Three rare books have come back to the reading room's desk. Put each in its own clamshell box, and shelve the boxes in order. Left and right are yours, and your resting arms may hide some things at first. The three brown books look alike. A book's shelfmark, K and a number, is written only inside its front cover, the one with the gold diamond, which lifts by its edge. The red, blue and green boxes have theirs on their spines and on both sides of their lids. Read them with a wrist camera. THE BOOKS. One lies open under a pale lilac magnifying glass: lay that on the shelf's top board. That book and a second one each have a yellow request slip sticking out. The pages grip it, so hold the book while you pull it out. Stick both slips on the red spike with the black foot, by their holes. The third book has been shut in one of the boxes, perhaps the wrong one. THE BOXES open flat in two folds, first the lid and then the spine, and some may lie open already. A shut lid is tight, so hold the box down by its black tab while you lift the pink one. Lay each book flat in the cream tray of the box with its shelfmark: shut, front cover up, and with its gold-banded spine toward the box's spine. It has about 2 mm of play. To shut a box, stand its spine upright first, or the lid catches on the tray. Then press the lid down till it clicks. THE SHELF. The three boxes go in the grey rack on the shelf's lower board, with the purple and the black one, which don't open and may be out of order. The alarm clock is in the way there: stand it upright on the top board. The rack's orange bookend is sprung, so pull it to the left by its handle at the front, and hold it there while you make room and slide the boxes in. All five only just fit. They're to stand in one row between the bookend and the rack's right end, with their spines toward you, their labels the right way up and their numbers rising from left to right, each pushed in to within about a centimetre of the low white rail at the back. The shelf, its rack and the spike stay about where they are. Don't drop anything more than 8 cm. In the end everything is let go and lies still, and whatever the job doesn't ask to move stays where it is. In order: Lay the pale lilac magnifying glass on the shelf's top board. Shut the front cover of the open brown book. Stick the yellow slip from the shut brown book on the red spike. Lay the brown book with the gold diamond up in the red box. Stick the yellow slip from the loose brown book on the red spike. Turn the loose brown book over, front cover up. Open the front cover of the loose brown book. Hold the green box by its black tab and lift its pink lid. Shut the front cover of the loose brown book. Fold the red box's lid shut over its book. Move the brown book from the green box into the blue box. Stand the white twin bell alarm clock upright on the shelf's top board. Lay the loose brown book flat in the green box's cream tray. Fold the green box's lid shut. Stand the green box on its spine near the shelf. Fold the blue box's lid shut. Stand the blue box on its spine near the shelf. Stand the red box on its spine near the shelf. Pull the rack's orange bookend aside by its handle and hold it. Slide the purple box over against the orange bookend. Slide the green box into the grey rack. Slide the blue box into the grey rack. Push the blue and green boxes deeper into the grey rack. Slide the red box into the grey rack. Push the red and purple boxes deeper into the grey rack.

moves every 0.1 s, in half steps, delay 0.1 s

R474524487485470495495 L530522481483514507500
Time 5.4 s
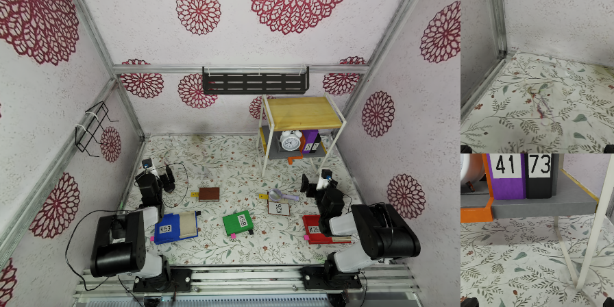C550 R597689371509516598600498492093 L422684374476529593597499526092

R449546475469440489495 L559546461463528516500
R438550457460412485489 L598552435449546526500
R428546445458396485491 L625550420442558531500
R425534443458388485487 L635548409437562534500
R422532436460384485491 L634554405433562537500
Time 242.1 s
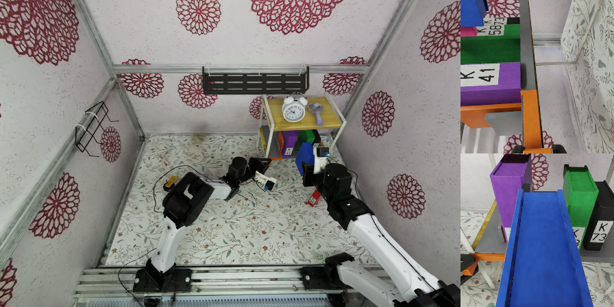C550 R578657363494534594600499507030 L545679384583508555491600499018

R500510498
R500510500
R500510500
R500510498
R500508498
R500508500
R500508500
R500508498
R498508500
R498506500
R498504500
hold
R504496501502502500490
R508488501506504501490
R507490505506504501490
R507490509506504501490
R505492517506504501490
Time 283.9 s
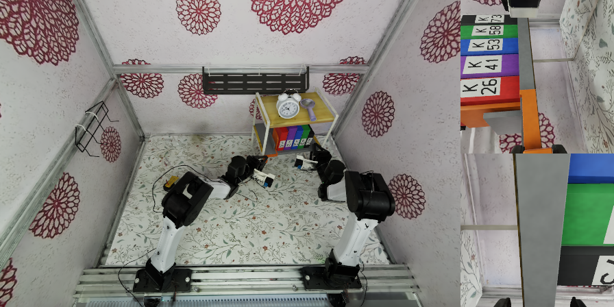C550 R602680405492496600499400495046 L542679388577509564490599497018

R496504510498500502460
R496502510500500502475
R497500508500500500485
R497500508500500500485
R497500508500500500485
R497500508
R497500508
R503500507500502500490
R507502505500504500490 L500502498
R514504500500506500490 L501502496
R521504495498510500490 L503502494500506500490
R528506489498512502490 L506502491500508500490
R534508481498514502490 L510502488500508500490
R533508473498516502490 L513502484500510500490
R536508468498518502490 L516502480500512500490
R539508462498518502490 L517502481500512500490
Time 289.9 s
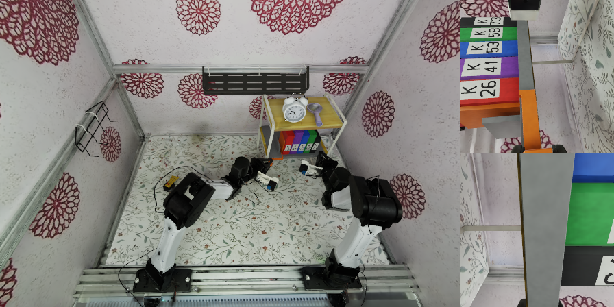C550 R607680396498496600499400496017 L547679384581510557490599497018

R498502500500502500533 L500504502500500500527
R502500498500502500525 L499500504504500501520
L496482510512496498500
L496480511513496496500
L494482511512496498500
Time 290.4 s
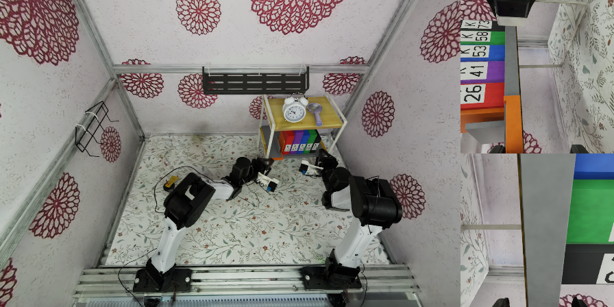C550 R608680396499496600499400496048 L548682383582515555488599490045

L494482511512496498500
L496482510512496498500
R498502477 L476480496512496498500
R493502456 L454476482511496498500
R491498436 L432474468509496497500
R490478429506500499500 L419472462
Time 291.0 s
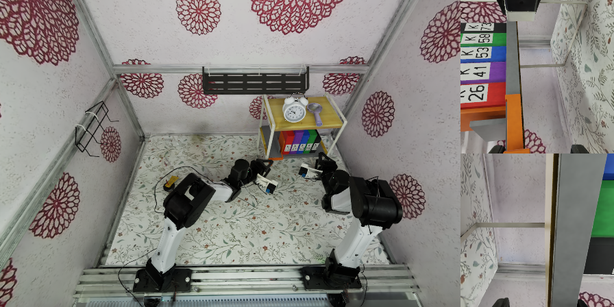C550 R607684391499500600500400500048 L545683379582513555488599494045

R490476425506500499500 L422470467
R490474427508500499500 L430454480509496493500
R493474436511500498500 L451418502518494487500
R493474444511500498500 L469398515523492484500
R497474467511500498500 L480398521523492482500
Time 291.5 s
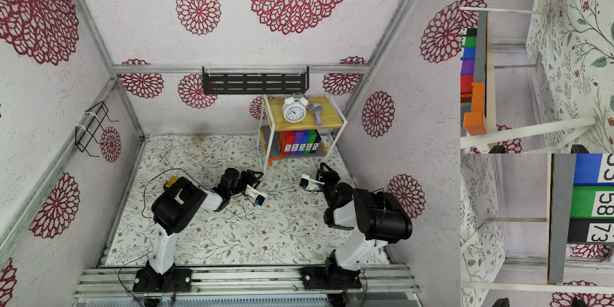C550 R605684377499501600500400501048 L535690371582523552481597486046

R499474484508498499500 L482408521523492484500
R501474494508498499500 L482414521521492483500
R501478496506498499500 L482414523521492483500
R499482496506498499500 L484420522521492485500
R499486496 L489438516516494489500
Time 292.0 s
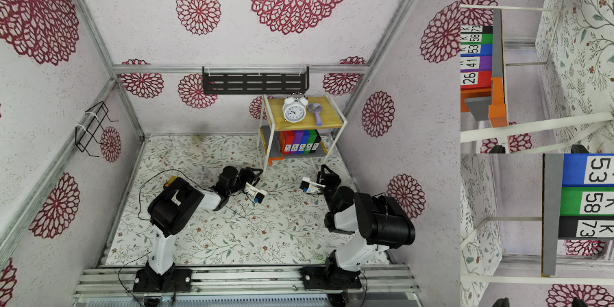C550 R604682375499499600499400499048 L534684372582518554485598490046

R501488496 L494466509509496493500
R501490496 L497490506
R498492498 L499502504
R498496500 L500504502
L500506502
